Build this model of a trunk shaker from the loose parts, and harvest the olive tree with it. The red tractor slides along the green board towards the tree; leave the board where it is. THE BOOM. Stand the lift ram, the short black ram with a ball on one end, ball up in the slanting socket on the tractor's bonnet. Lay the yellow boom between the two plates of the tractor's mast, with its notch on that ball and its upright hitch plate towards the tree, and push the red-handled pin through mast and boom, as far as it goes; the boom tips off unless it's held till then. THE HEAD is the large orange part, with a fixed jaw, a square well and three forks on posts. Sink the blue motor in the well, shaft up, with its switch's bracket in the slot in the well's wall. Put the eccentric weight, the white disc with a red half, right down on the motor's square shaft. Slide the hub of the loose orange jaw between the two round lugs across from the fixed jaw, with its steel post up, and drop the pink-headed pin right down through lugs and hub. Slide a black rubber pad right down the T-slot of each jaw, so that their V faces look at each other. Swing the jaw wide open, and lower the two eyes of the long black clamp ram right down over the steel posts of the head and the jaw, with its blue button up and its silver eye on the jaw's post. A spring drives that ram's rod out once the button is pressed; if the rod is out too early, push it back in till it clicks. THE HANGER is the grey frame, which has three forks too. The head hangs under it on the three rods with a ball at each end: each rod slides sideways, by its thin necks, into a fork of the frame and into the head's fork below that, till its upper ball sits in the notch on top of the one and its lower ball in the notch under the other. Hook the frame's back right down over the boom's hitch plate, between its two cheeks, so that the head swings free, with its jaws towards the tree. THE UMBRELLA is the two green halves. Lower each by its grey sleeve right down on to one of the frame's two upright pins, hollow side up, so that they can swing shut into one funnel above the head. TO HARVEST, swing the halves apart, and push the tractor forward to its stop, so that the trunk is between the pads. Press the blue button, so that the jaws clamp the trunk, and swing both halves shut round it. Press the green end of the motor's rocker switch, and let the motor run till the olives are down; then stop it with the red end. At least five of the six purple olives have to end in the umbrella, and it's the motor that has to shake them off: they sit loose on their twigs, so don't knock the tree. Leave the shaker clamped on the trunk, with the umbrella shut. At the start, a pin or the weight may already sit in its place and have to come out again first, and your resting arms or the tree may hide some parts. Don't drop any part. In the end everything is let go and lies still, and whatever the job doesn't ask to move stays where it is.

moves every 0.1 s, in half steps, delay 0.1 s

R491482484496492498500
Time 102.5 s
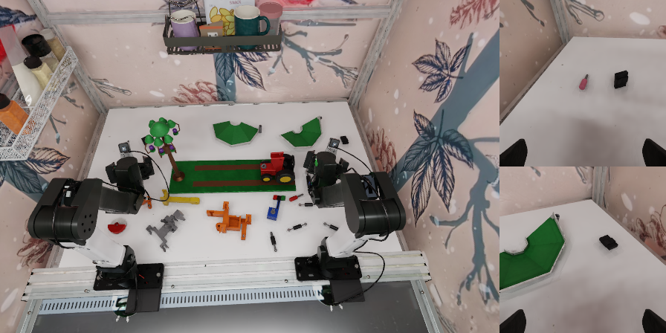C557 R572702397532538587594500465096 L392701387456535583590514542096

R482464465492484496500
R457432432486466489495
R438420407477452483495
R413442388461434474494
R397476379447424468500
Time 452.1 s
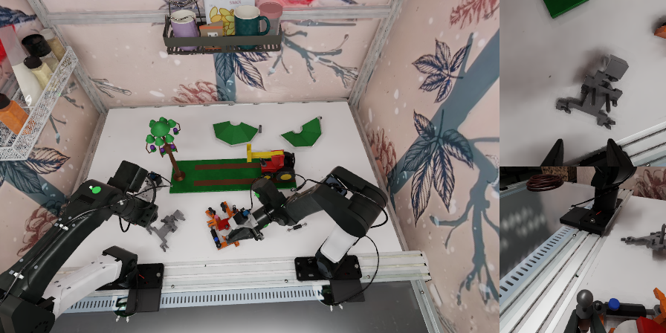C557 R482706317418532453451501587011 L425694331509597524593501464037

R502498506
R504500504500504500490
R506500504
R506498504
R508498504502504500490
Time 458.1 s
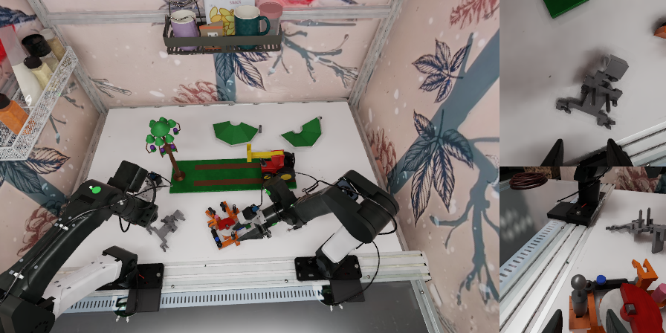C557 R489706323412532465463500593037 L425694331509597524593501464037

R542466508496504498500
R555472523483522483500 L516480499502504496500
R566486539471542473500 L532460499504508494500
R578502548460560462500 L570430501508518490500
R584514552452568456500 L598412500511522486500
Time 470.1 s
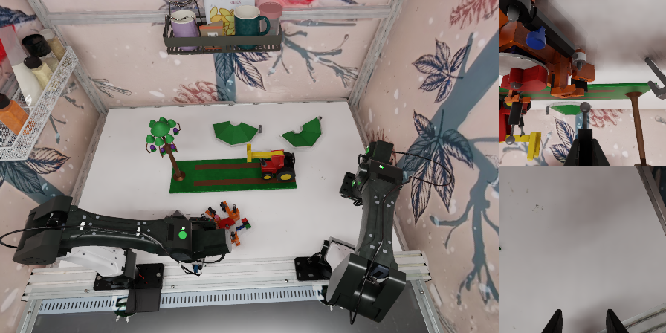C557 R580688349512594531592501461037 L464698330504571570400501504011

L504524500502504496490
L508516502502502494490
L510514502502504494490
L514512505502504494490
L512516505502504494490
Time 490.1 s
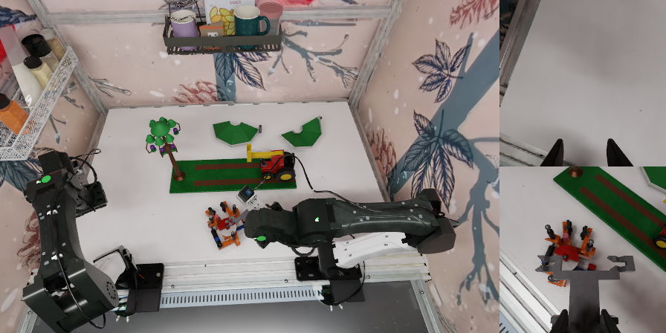C557 R505681325460575553576495565028 L386686337483594530588501548037

R533562533513552527490
R491536530513536529490
R453498528513524531490
R439486525511516529490
R437480525511510525490
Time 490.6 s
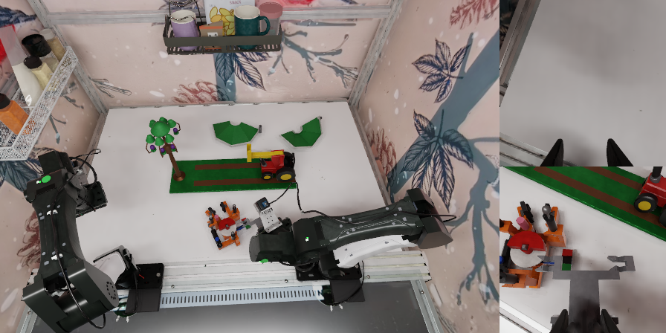C557 R509696326469573561587496549028 L386686337483594530588501548037

R439480525511508523490
R439478523511506521490
R439480523511504517490
R451474520511504515490
R463464518511504517490
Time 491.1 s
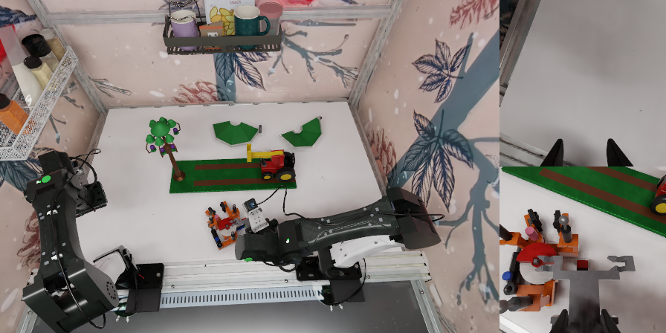C557 R502700328469572562588497547028 L386686337483594530588501548037

R471458515511504517490
R475456515511504517490
R477458515509504514490
R479458517509504514490
R483462515509504512490
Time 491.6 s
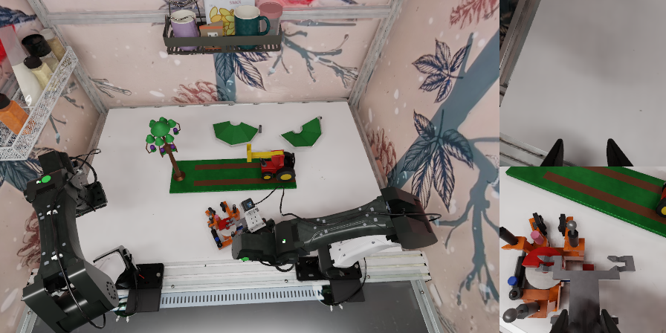C557 R499698329467570563588500547028 L386686337483594530588501548037

R491474514510502508490
R498484508506502504490
R500492504
hold
hold
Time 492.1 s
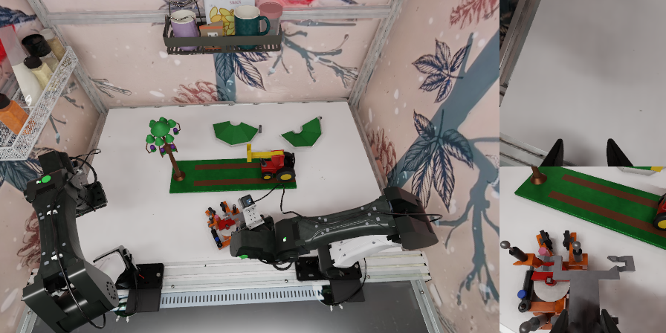C557 R498695330465566566589501546028 L386686337483594530588501548037

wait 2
R496500504500502502490
R490502508500504502490
R485502511500506502490
R481504511500508502490
R481506511500508502490
R481508511500506502490
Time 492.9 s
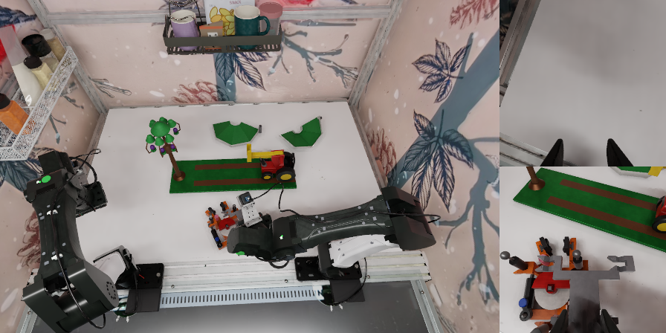C557 R495694332466566567590502543028 L386686337483594530588501548037

R482506505
R482506499
R482506493
R484506491498500500490
R486508491
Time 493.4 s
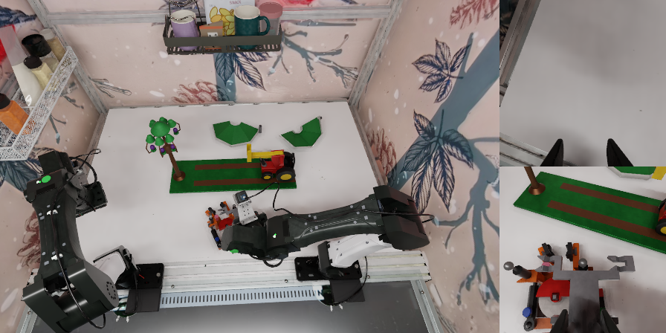C557 R493694333467565568591503541028 L386686337483594530588501548037

R486508489498498498490
R490508490
R492510490
R494510492
R496510492
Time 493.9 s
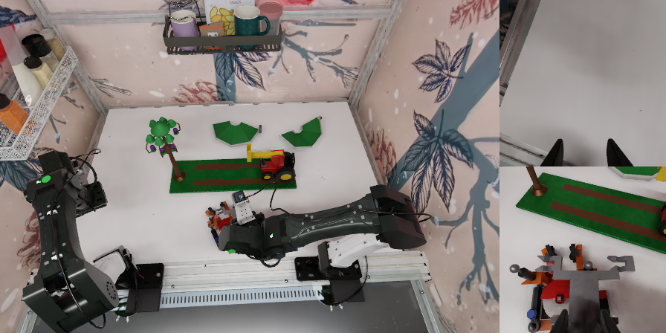C557 R492694333467565568591503541028 L386686337483594530588501548037

R496510492
R496510492
R496510492
R498506494
R498502496
hold
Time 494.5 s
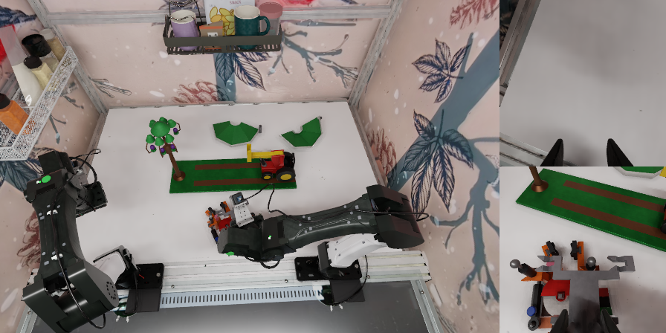C557 R491695332467566568591502542028 L386686337483594530588501548037

hold
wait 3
R500502498
R498502496
R494502494500498498490
R492502494
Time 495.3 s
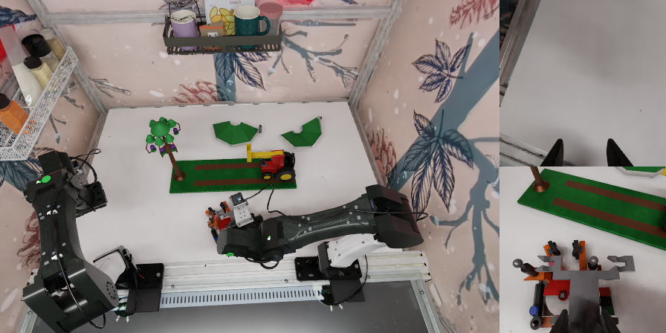C557 R490695331467566567591502542028 L386686337483594530588501548037

R492502496500498498490
R492500496
R492500496500498498490
R490500496
R490500496500496498490
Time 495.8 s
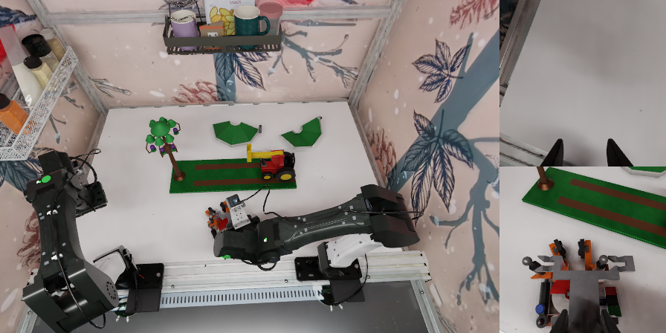C557 R488695330466566567590502543028 L386686337483594530588501548037

R490500496
R494500496
R496500496
hold
hold
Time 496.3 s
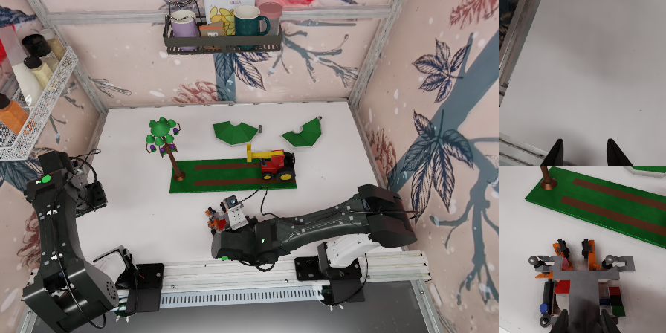C557 R487695330466566567590502544028 L386686337483594530588501548037

hold
R496500500
R494500498
R492500498
R492500496500498498490
R492500496
R492500496
R494500496500496498490
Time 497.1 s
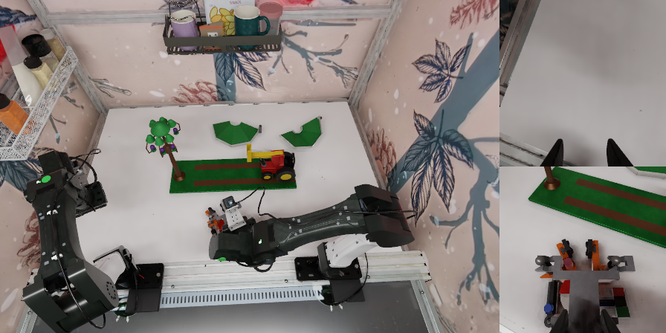C557 R485695329466566566589501545028 L386686337483594530588501548037

R494500498
R494500496
R492500496
R494500496
R496502498
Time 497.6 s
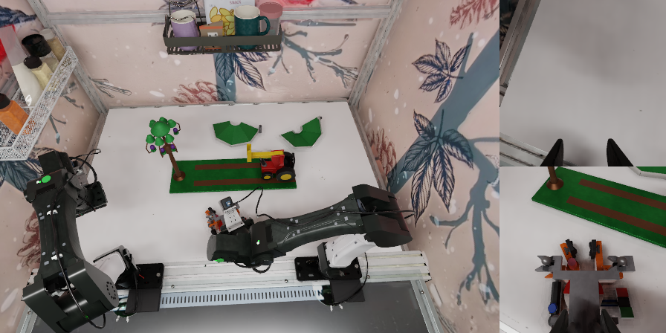C557 R484695328465566566589501545028 L386686337483594530588501548037

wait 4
R500496500
R500494500
R500490500
R502490500
R504490500
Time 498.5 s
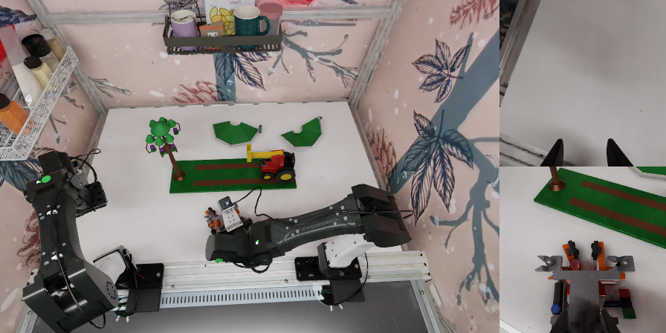C557 R483694328465566566589502546028 L386686337483594530588501548037

R506490500
R506488500
R506486500
R504484500
R504482500
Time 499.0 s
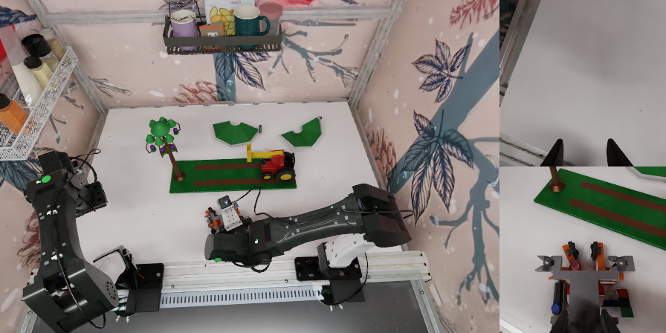C557 R483693328466567566589500546028 L386686337483594530588501548037

R504480500
R504480500
R506478500
R506474500
R506472500
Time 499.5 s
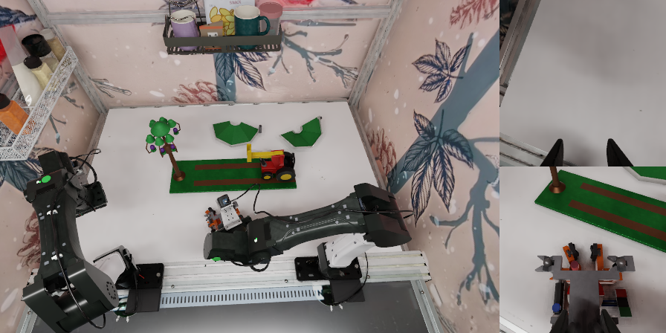C557 R483691328466567566589500546028 L386686337483594530588501548037

R506470500
R502470502
R500468502502500506490
R498468504504500508490
R498470504504500510490
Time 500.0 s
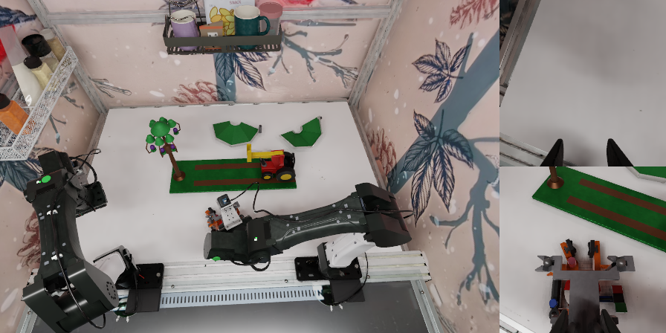C557 R484691328468569565589497546028 L386686337483594530588501548037

R496470504504500510490
R496470504504502510490
R496474504504502510490
R496478506504502508490
R494478506504502508490
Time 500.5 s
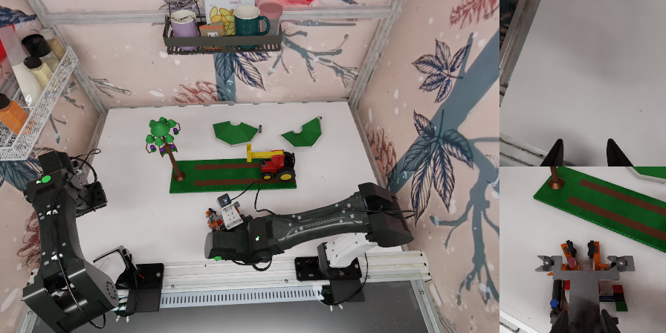C557 R485690327467569564588498547028 L386686337483594530588501548037

R492480508504502508490
R492482508504502508490
R492486508504502506490
R494488506504502506490
R494490506504504506490
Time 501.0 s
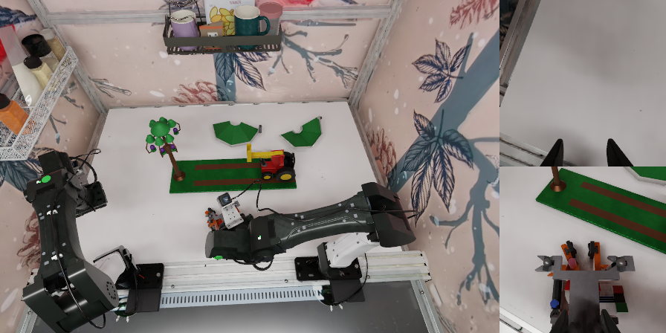C557 R485688327466569564588499548028 L386686337483594530588501548037

R496492506504504504490
R496494506
R498494506
R500498504
hold
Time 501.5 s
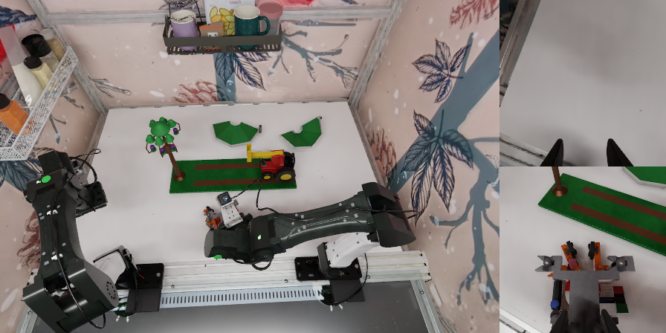C557 R484687328465567565588500547028 L386686337483594530588501548037

hold
R502504500
R500504500
R500504500
R500504500
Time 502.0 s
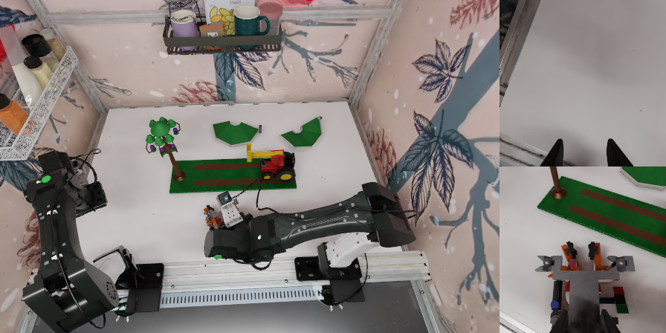C557 R484687328465567566589500546028 L386686337483594530588501548037

R500504500
R500504500
R500504500
R500490500
R500476500
R500464504500496500490
R502460508500492498490
R501466520500480496490
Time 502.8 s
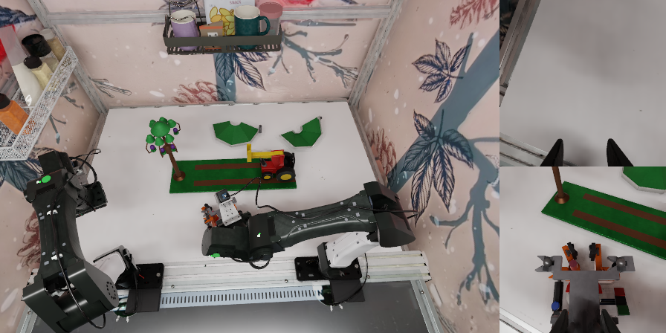C557 R482683328464566566588502547028 L386686337483594530588501548037

R501466532500466496490
R492470540498452498490
R478478537498442500490
R467492529498432498490
R455496518496424500490
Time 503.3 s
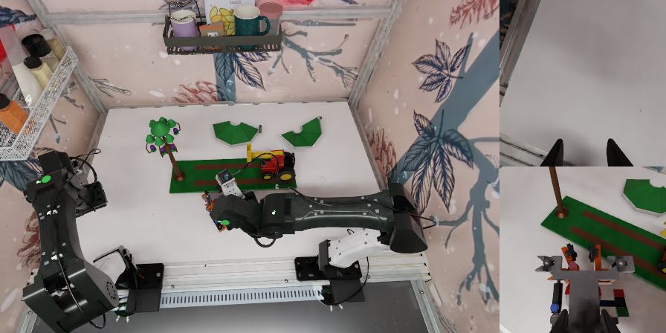C557 R484677341458566562581497558028 L386686337483594530588501548037

R447490514496420504490
R442478509495418512490
R436468507495416516490
R430460507497414520490
R422452508497412524490
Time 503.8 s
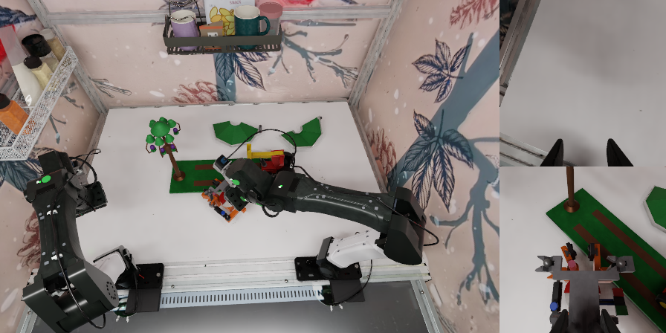C557 R483680352448573544561495579028 L386686337483594530588501548037

R420444508499410528490
R420436506499412530490 L526500505508506500500
R424436503499412530490 L552500510516512501500
R432440497497416528490 L599502518532522501500
R440446493495418528490 L629506524542528500500
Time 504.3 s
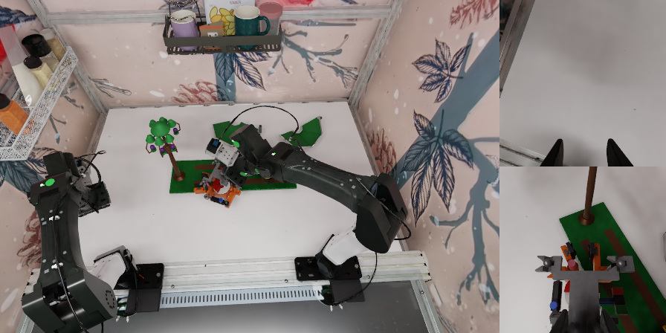C557 R477676365437573526533496594028 L393686338485591538592498540037

R450450490493426528490 L645506531550528498500
R457452486491432528490 L639500536552520496500
R461452484491440528490 L630496542554512496500
R463452484489444530490 L624492548558506495500
R465454484487450529490 L622486554562500493500
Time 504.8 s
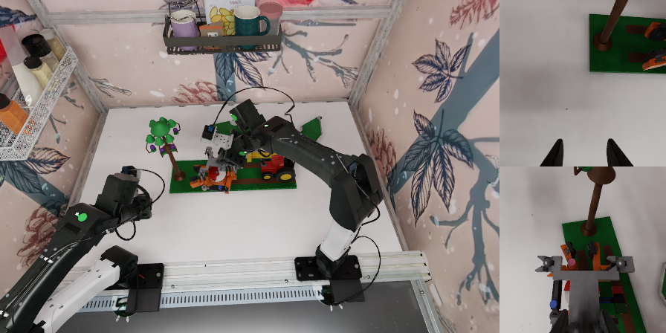C557 R474675375434574513513494599028 L427688340506576564600491501037

R469454487485456531490 L625480560565500489500
R471456487485462531490 L631476560565502489500
R473454487485464531490 L640470558567508485500
R473454487485466531490 L646460557567512483500
R470454489483468531490 L654456553565518483500
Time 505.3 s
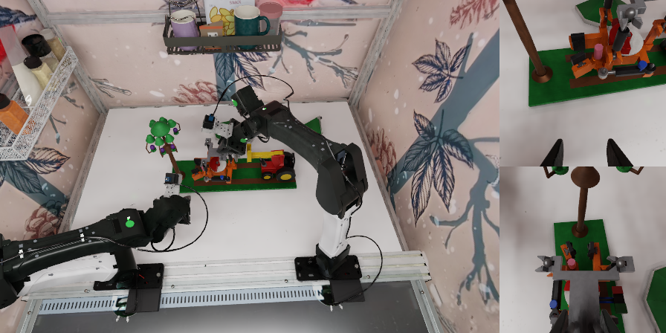C557 R474674384435575510507493600028 L455691347516554583599495484037

R470454489482468533490 L658452549563520483500
R470454489482470533490 L662446543561522483500
R471454487482470533490 L647444535553520480500
R471454487480470533490 L633434530547518480500
R469456473480470533490 L605426523539512478500
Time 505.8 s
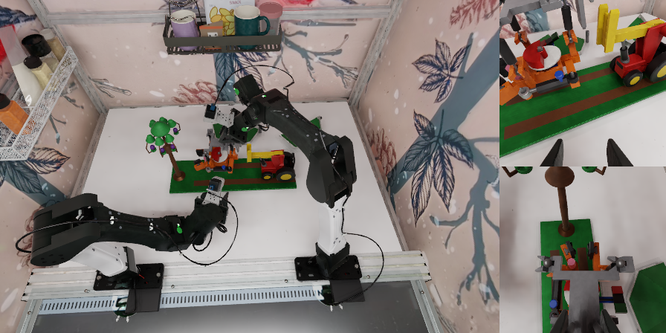C557 R475673393435575510507493600028 L483694354531532590594502467037

R468458459480470535490 L579434516533508481500
R466460444480470535490 L546452508523504487500
R467458442480470535490 L522470503514500491500
R463458442480470535490 L510478500508500494500
R462458444480472535490 L506484498506500494500
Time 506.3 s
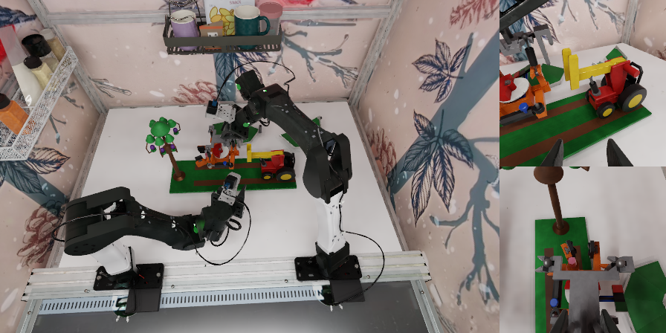C557 R476673395435576509506493600028 L492688357536519591593499463037

R464458448480474535490 L506488498506500496500
R464458452482476533490 L506490498
R468460457485478531490 L504494498
R472464461485482527490
R476468465485484525490
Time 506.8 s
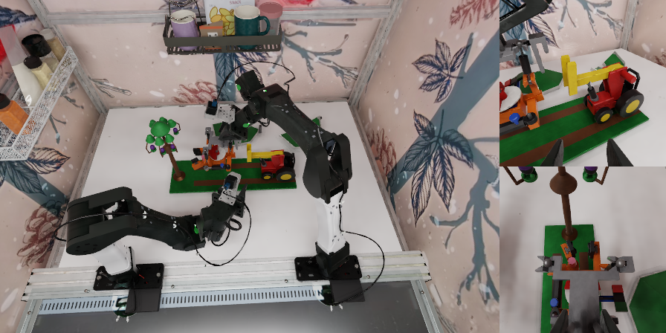C557 R474671392431572503501496600028 L493686357537516592593499463037

R477470469487486523490
R481472473489488520490
R483476475491490516490
R487480481493492514490
R491484486494494510490
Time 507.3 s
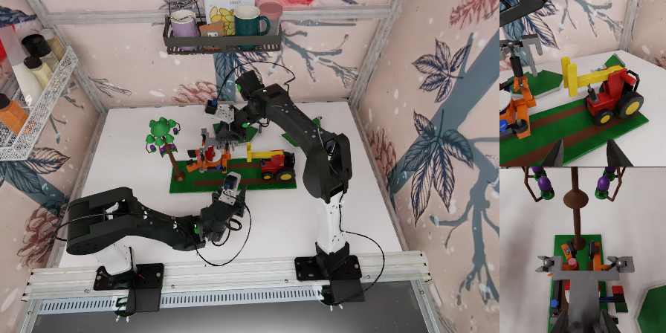C557 R472669390426568498497500600028 L493686357536515592593499463037

R494486490496496508490
R496490494
R498494496
R500496498
hold
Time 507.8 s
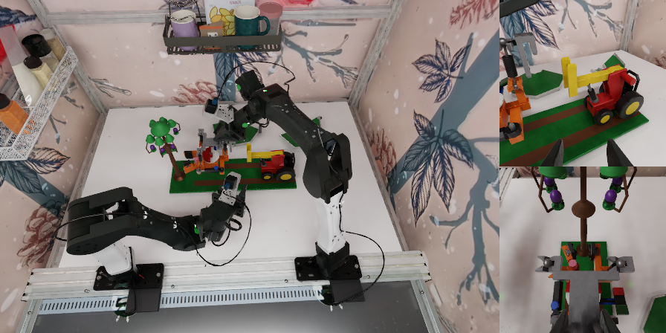C557 R471668388424565495494502600028 L493686357536515592593499463037

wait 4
R512492501
R522488501
R530482499
R536478498502500502490
R538472494
R535470490504496504490
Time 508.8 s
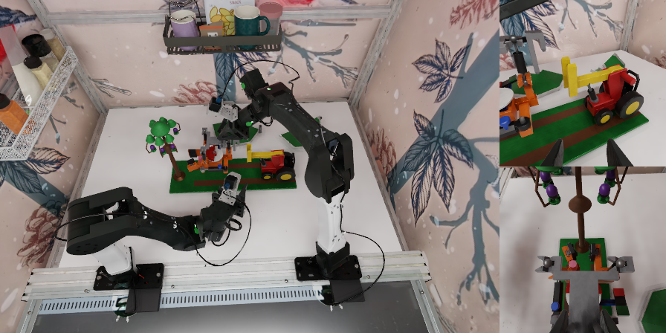C557 R475666390424565497497502600028 L493686357536515592593499463037

R531478485502494502490
R529490485498494500490
R527498485498494500490
R525500487
R519498487
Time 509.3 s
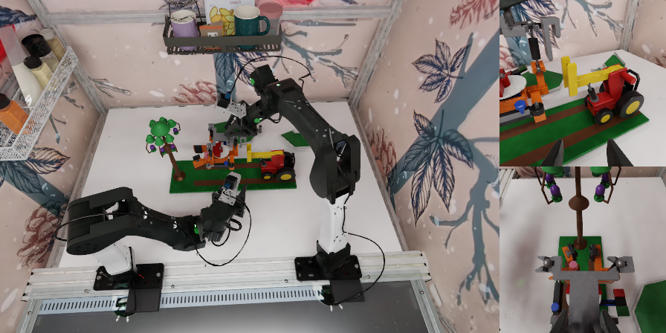C557 R480664391423564497496500600028 L493686357536516592593499463037

R517500485
R517504483
R521508483494496500490
R525512483494496498490
R519512483494496498490
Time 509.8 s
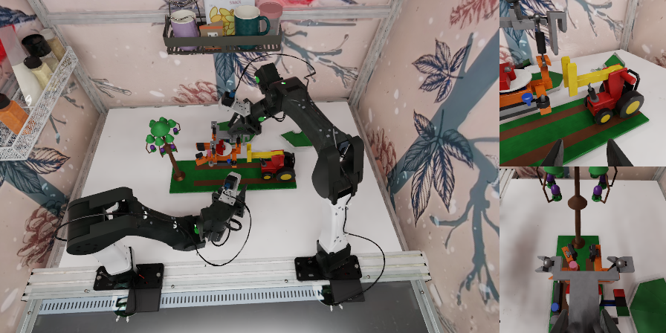C557 R483662391422563498496498600028 L493686357536516592593499463037

R513512481494496498490
R507512480494496498490
R507512480494496498490
R505510482494496498490
R505510482494496498490
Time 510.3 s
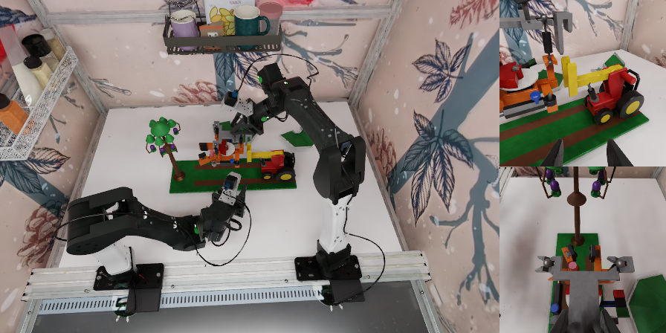C557 R484663391423563498496498600028 L493686357536516592593499463037

R505510484494496498490
R505508488
R502504492
R500502496
hold
